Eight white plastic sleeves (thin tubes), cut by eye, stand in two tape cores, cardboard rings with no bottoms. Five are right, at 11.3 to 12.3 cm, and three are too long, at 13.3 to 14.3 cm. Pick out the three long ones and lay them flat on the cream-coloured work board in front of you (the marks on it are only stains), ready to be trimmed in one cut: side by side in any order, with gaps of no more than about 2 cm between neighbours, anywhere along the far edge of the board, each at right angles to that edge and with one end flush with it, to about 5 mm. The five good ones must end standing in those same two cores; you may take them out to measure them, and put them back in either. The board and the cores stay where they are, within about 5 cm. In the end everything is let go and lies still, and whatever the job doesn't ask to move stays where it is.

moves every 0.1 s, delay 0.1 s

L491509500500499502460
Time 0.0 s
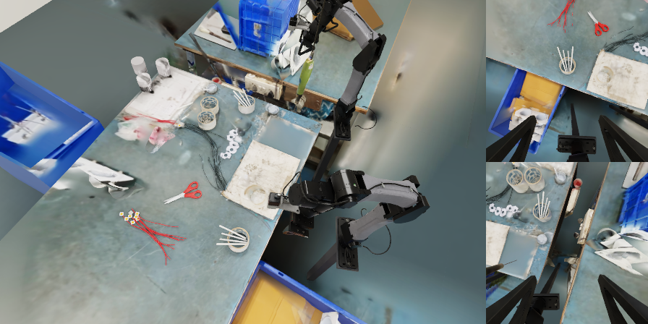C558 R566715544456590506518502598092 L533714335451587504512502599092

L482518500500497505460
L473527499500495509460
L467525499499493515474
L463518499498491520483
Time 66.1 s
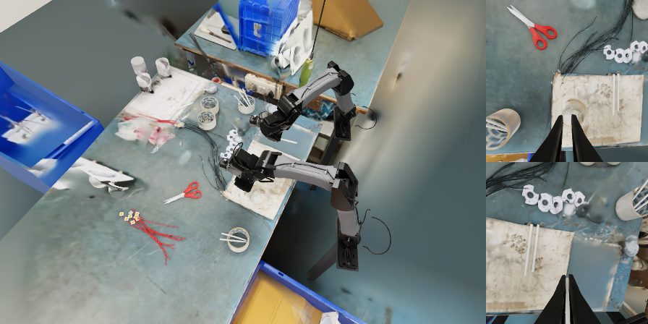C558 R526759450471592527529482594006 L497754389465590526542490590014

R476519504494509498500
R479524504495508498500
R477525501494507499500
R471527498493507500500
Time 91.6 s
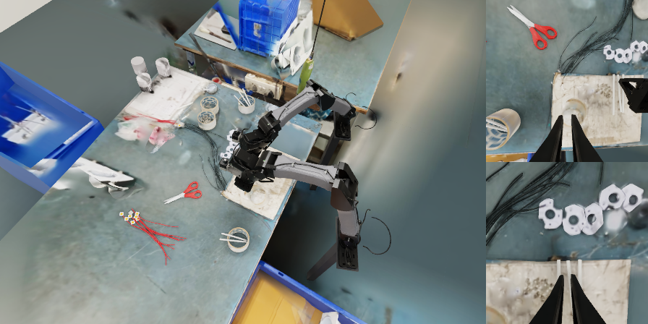C558 R506782439465593516544501590012 L497754389465590526542490590013

R502515502502500497500
R502515503503500497500
R502515503502500497500
R502515502502500497500
R502515502502500497500
R502515503502500497500
R502515503502500497500
R502515502502500497500
R502515502503500497500
R502515503502500497500
R502515503502500497500
R502515503502500497500
R502516502502500497500
R502515502502500497500
R502515502502500497500
R502515503502500497500
R502515503502500497500
R502515502502500497500
R502515503502500497500
R502515502502500497500
R502515503502500497500
R502515502502500497500
R502515502502500497500
R502515503502500497500
R502515503502500497500
R502515502502500497500
R502516503502500497500
R502516502502500497500
R502516502502500497500
R502516502502500497500
R502516503502500497500
R502516503502500497500
R502515502502500497500
R502515503502500497500
R502515503502500497500
R502515502502500497500
R502515502502500497500
R502515502502500497500
R502515502502500497500
R502515503502500497500
R502514503502500497500
R502511502502500498500
R501507502
R501506502
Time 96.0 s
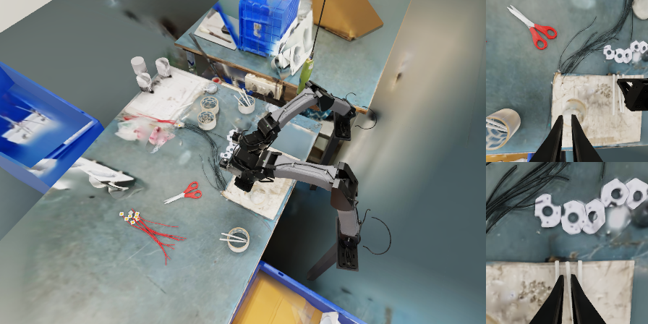C558 R506784439467593516544500590012 L497754389465590526542490590013

R501506502
R501506502
R501506502
R501506502
R501506502
R501505502
R500503501
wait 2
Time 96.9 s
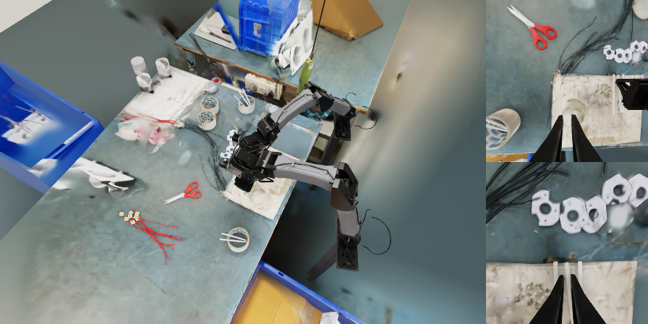C558 R507785440468593517544499590012 L497754389465590526542490590013

hold
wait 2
R500499501501500500495
R500499501501500500495
R500499501500500500495
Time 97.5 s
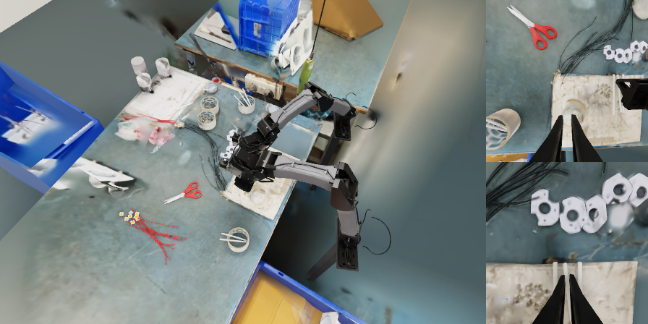C558 R507786440468593517544499590007 L497754389465590526542490590013

R500499500500500500495
R500499500500500500495
R500499500500500500495
R500499500500500500507
hold
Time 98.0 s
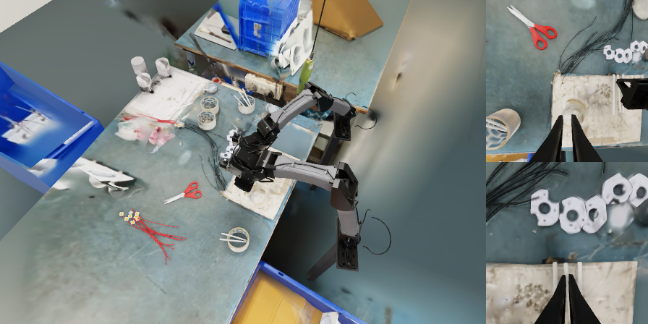C558 R507786440468593517544499590006 L497754389465590526542490590013

hold
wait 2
R500499500499504500500
R500499500497508501500
R500499500497507501500
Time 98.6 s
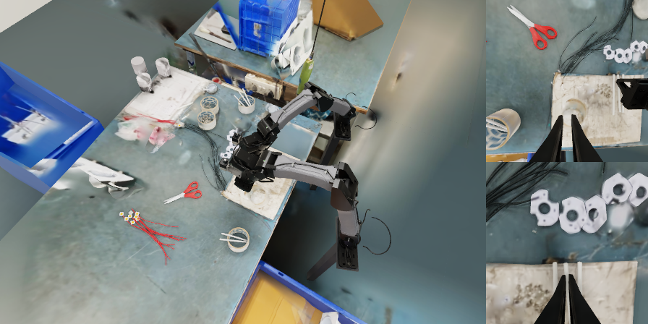C558 R507786440468593517545499589006 L497754389465590526542490590013

R499498500498505501500
R499498500499503501500
hold
hold
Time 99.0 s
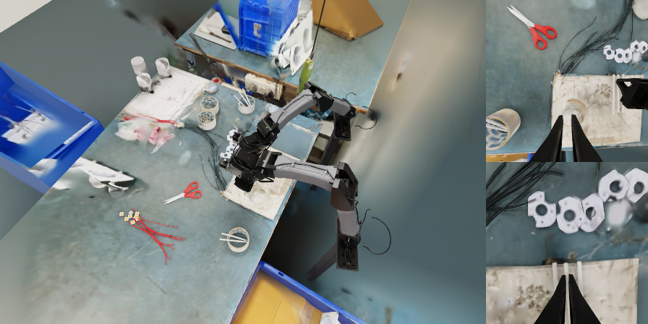C558 R507786440468593517549501587006 L497754389465590526542490590013

R500499500500501500514
R500499500500501500506
hold
hold
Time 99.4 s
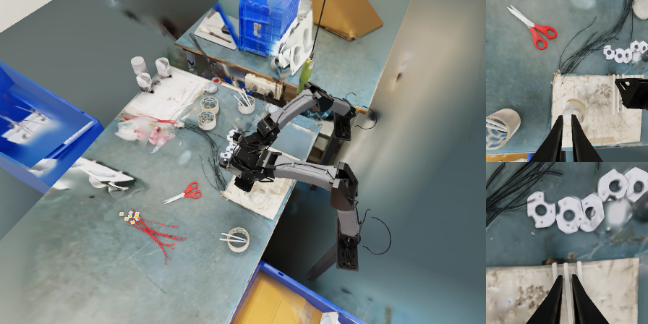C558 R507786440468593517549501587014 L497754389465590526542490590013

R499498500
R499498500
R499498500
R497484498498501503500
R495469497496501506500
R494457497495500508500
R493446496494500510500
